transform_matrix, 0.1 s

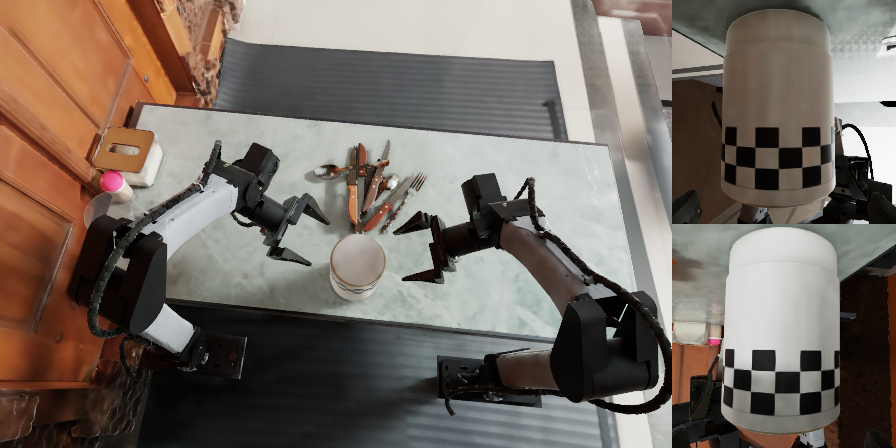R 214 -105 143, -19 85 -49, -98 -22 -1, 93. L 228 72 136, -26 -83 -50, 95 -30 1, 92. Camera -33 17 897, 37 2 -93, 9 -100 1
right matrix: 0.112 -0.976 -0.186 0.214 -0.481 -0.217 0.849 -0.105 -0.869 -0.006 -0.494 0.143; gripper: 0.093
left matrix: 0.162 0.953 -0.256 0.228 0.474 -0.303 -0.827 0.072 -0.865 0.013 -0.501 0.136; gripper: 0.092

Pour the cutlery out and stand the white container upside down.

right matrix: 0.103 -0.973 -0.207 0.212 -0.474 -0.231 0.850 -0.104 -0.874 0.011 -0.485 0.147
left matrix: 0.136 0.955 -0.264 0.221 0.466 -0.296 -0.834 0.076 -0.874 -0.009 -0.485 0.147; gripper: 0.093
